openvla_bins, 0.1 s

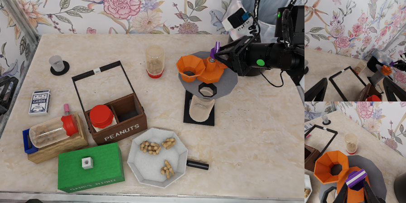R 192 -134 599, -60 -21 77, 68 -64 36, 26. L -374 -52 562, 53 -77 36, 68 12 -73, 92. Camera 710, -2 -51 -86

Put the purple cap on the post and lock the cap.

129 128 129 128 128 129 58 128 128 128 128 128 128 245
